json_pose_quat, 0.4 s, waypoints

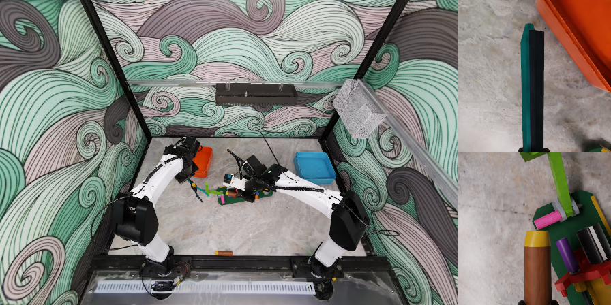R 255 13 142, 11 49 -86, 98 -21 0, 16. L 335 253 161, 27 18 -94, 70 -72 6, 12. Camera -135 54 887, 65 0 -76, 1 -100 1
{"right": {"position": [0.255, 0.013, 0.142], "rotation": [0.165, -0.751, -0.606, -0.204], "gripper": 0.016}, "left": {"position": [0.335, 0.253, 0.161], "rotation": [0.033, -0.911, -0.376, -0.164], "gripper": 0.012}}

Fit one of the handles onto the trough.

{"right": {"position": [0.265, 0.032, 0.150], "rotation": [0.161, -0.764, -0.590, -0.206], "gripper": 0.000}, "left": {"position": [0.331, 0.252, 0.156], "rotation": [0.061, -0.863, -0.485, -0.125], "gripper": 0.000}}
